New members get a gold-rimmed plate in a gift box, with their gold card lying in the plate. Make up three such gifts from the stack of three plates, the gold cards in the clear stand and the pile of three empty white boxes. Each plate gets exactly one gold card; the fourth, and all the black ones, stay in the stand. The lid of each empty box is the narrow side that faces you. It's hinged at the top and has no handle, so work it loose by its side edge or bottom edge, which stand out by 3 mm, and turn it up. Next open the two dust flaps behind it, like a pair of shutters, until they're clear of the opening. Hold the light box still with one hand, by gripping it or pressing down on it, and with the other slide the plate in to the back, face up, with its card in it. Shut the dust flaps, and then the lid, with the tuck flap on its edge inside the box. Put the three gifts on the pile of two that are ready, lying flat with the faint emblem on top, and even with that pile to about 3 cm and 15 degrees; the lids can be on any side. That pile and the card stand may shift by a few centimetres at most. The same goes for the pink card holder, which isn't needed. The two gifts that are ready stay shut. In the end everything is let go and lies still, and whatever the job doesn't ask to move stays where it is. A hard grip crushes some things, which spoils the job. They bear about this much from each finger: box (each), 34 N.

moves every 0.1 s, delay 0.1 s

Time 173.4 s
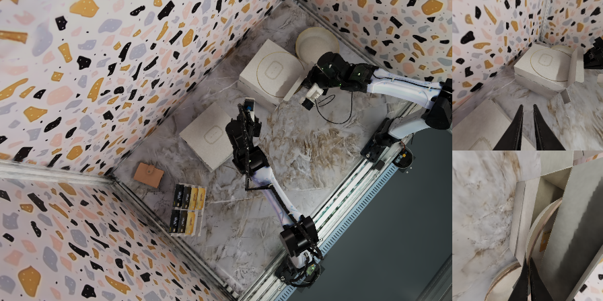C581 R575761361449582524425443535003 L524741331517547587599496483015

R501506499 L515498531509507500500
R502505499 L512498528508506500500
R503504498 L512500528508506500500
R503504498 L513502526507506499500
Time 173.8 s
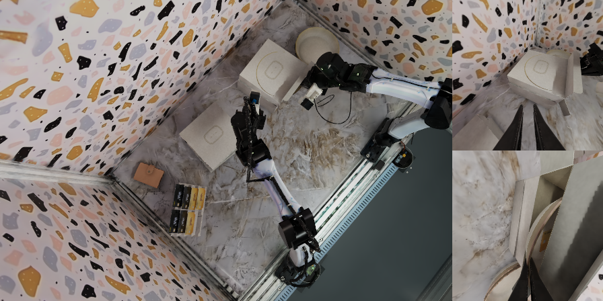C581 R575761362449582525426443535003 L527741338520542588598498479015

R503504498 L513503523506506499500
R503504498 L510501520506505499500
R503504498 L509500519505505500500
R503503498 L508500518505504500500
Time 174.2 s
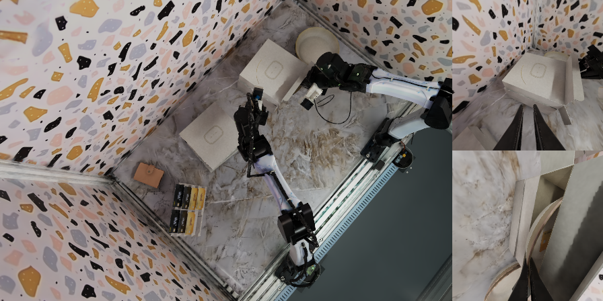C581 R575762362449582525426443535003 L530742341523541589597497477015

R503503498 L509501518505505500500
R503503498 L509504517505505499500
R503503498 L507504515504504499500
R503503498 L506503513504503499500
